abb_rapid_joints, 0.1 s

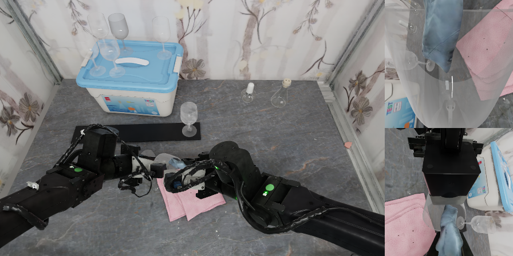R joints 50 81 46 4 -1 -54, 266 22 166, 53 67 -52, 73 -4 69, 21. L joints -21 78 37 -3 24 75, 308 119 109, 48 -61 -63, -78 4 -62, 7. Camera -6 -2 712, 58 2 -81, 2 -100 -1
T_ROB_R: MoveAbsJ [50.3,81.0,45.9,4.2,-1.3,-54.0], vmax, fine, tool0;
T_ROB_R: g_MoveTo 20.8;
T_ROB_L: MoveAbsJ [-21.3,78.0,37.1,-2.8,24.1,74.9], vmax, fine, tool0;
T_ROB_L: g_MoveTo 6.6;

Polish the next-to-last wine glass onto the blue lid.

T_ROB_R: MoveAbsJ [48.8,81.2,45.1,4.2,0.7,-36.4], vmax, fine, tool0;
T_ROB_R: g_MoveTo 0.0;
T_ROB_L: MoveAbsJ [-21.2,78.0,37.0,-3.6,24.4,75.3], vmax, fine, tool0;
T_ROB_L: g_MoveTo 0.0;
